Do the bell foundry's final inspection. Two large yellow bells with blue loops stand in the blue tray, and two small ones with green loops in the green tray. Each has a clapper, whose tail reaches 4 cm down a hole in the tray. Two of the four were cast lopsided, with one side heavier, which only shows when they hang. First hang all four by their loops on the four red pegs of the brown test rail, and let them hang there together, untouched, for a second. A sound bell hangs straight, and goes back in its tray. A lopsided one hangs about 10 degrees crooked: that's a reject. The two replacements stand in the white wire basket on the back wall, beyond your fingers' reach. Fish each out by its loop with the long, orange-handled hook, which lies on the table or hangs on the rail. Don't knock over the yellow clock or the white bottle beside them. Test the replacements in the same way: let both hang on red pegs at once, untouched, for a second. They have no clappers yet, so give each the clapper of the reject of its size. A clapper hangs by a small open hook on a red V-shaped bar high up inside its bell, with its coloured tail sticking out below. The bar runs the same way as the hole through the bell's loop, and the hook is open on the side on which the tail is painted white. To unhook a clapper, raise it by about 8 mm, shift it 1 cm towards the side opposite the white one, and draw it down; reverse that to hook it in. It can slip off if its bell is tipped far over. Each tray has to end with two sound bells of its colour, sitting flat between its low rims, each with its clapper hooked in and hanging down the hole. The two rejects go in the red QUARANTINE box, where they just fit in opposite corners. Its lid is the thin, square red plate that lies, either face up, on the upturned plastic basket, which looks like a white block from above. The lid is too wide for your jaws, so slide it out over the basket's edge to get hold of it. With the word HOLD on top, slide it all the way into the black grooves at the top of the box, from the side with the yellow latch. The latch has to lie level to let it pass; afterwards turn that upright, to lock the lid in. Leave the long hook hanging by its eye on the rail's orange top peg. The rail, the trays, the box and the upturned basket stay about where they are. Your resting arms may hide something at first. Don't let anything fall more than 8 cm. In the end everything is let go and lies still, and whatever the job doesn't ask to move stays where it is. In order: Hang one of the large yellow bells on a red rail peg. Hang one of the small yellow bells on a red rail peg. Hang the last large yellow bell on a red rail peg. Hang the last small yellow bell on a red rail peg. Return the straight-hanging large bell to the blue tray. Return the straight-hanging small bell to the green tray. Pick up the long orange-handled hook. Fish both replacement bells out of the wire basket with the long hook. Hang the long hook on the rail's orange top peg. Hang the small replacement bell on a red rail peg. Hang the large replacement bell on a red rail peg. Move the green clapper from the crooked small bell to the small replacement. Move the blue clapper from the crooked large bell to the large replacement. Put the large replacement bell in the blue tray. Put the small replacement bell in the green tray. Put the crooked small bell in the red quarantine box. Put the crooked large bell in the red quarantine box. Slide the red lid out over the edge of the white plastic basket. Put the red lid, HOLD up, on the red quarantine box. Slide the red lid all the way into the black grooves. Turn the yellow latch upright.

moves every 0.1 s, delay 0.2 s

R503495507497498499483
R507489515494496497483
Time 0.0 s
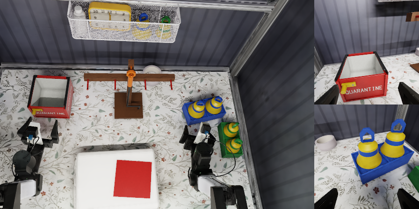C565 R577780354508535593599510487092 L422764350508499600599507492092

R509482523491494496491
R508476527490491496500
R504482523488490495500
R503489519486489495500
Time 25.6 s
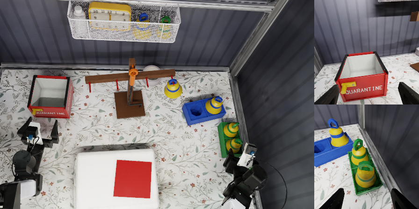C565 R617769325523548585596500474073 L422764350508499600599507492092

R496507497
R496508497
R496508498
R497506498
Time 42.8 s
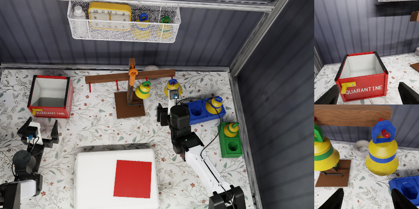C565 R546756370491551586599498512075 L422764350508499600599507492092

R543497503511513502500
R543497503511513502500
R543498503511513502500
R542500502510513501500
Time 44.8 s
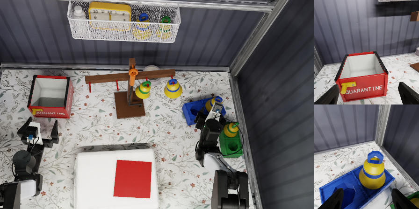C565 R593773372529536589595500469075 L422764350508499600599507492092

R507501498502504501500
R505500499502503501500
R504499499502503501500
R504499499502503500500
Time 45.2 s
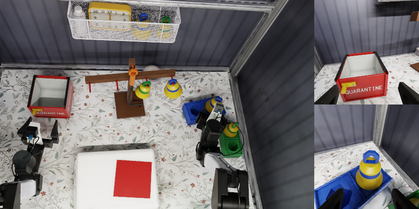C565 R595774372530535589595500468075 L422764350508499600599507492092

R504499499502503500500
R504499499
R502500498
hold
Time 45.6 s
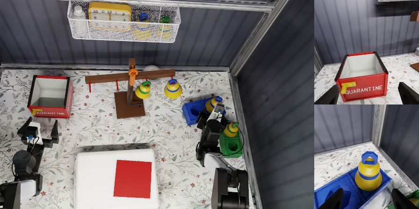C565 R596773372532534589594500466075 L422764350508499600599507492092

hold
hold
hold
hold
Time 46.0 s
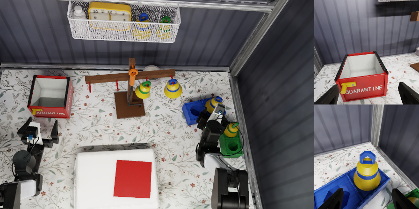C565 R596774372533533588594501465075 L422764350508499600599507492092

R504504511
R509508522
R514510533
R516505541
R513500540503497500500
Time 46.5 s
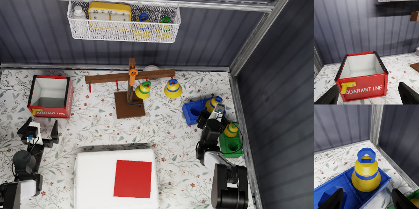C565 R599779375534536587593500463075 L422764350508499600599507492092

R509499536503496500500
R503497523503496499500
R499495514502496499500
R497493508502497499500
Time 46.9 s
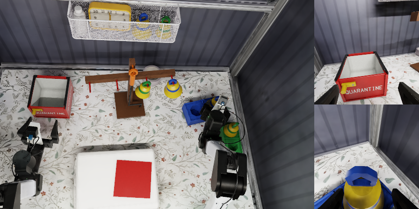C565 R603781385535535587593501462075 L422764350508499600599507492092

R497492508502497499500
R497492508502497499500
R498492507502497499500
R498493506
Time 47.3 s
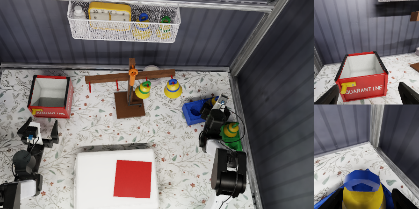C565 R603781386534535587593501463075 L422764350508499600599507492092

R498496504
R499499502500499500460
R500500501500500500460
R500501500499500500460
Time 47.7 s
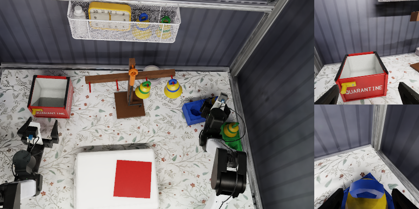C565 R602779388533533589594501465057 L422764350508499600599507492092

R501501499499500500460
R501501499499500500460
R500502499499500500460
R501494499
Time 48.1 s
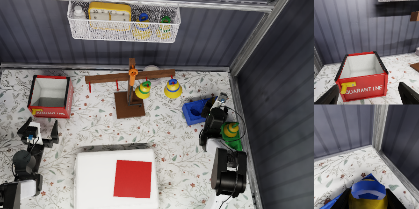C565 R602779388532533589594501466052 L422764350508499600599507492092

R501487499
R501473499
R500458499
R498440498
R496424500504500500490
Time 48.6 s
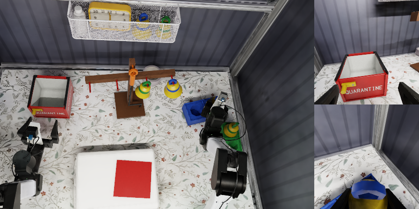C565 R602779388532537587594500466052 L422764350508499600599507492092

R482435493505499500490
R470456486504498500490
R459479479
R455495476499498501490
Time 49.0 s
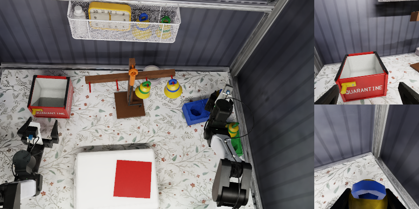C565 R600760388531533589594501467052 L422764350508499600599507492092

R459497474499499501490
R463492474
R477485481504502501490
R476484481505503501490
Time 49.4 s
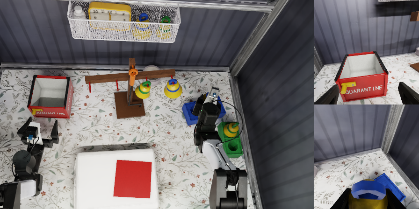C565 R584763381525538589596499474052 L422764350508499600599507492092

R474486480505503501490
R467488476505502501490
R474487480505501501490
R476486481505502501490
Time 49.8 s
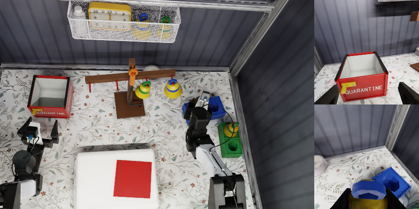C565 R573762376523538590597499476052 L422764350508499600599507492092

R475486481505503501490
R468487478504502502490
R474488481504502502490
R477489482504502502490
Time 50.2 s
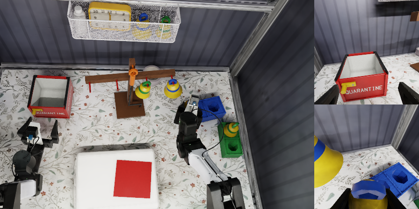C565 R562762372520537591598499479052 L422764350508499600599507492092

R477489482504503502490
R470490480503502501490
R476489483503502502490
R477487484504502502490
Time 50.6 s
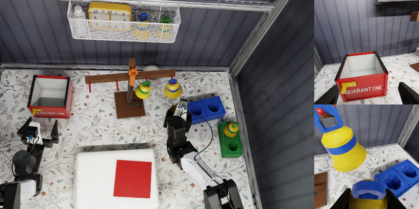C565 R551762367517537591598499482052 L422764350508499600599507492092

R476485486504503502490
R468483485505502502490
R474482489505501502490
R475483491505502503490
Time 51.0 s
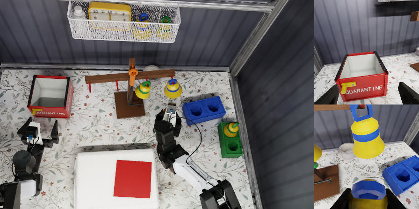C565 R540762362513538591599498486052 L422764350508499600599507492092

R474486492504502502490
R466487491503502502490
R472490492503501502490
R474491493502501502490
